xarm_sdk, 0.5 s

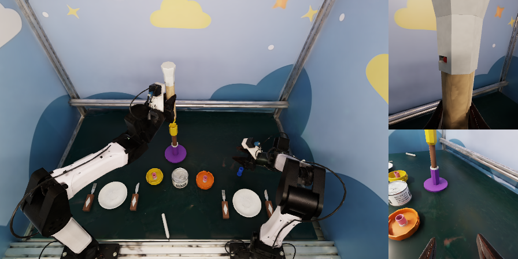R 369 -264 124, 46 83 -32, 88 -46 8, 50. L 446 20 384, 91 -40 8, -40 -92 1, 31. Camera -125 -53 885, 64 -2 -77, -1 -100 2
right.set_servo_cartesian([368.8, -264.5, 124.2, 166.5, -70.7, 75.2])
right.set_gripper_position(429)
left.set_servo_cartesian([446.0, 19.8, 383.6, 5.9, -85.5, 150.5])
left.set_gripper_position(268)

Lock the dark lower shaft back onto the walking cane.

right.set_servo_cartesian([397.7, -194.9, 171.3, 154.5, -75.8, 88.9])
right.set_gripper_position(438)
left.set_servo_cartesian([446.8, 19.0, 369.5, 7.2, -85.5, 149.1])
left.set_gripper_position(0)
